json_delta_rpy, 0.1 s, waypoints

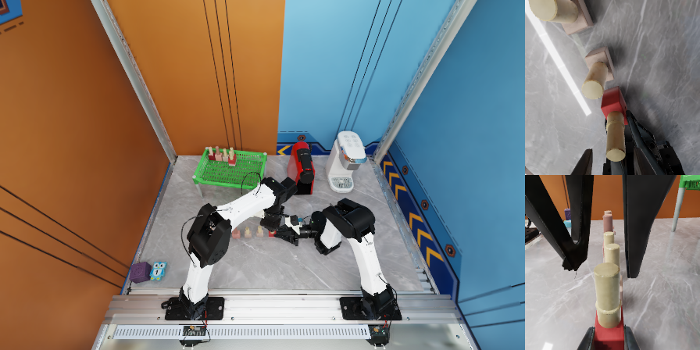R 273 11 33, 1 100 -9, 100 -1 -2, 21. L 272 31 96, -1 -1 -100, 93 -37 -1, 31. Camera -124 66 892, 64 0 -77, 0 -100 -1

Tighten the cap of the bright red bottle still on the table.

{"right": {"position": {"x": -0.7, "y": -0.2, "z": -0.2}, "grip": 0.00}, "left": {"position": {"x": 2.1, "y": -3.5, "z": -11.5}, "rotation": {"roll": 0.9, "pitch": -0.1, "yaw": 0.0}}}
